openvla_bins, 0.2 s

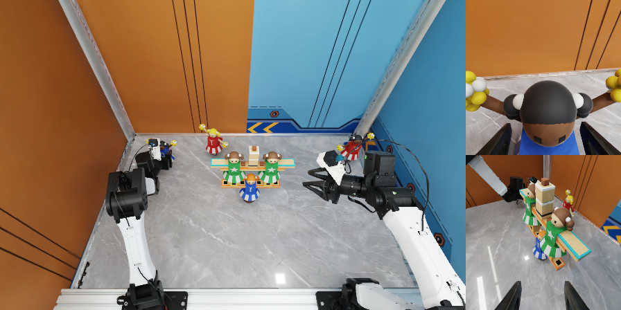R 232 72 722, -79 -10 61, 50 -68 54, 45. L -321 -16 1091, 8 -59 80, 100 7 -5, 71. Camera 883, 0 -64 -77

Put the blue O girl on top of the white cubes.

128 128 128 128 128 128 127 128 126 130 128 128 128 195
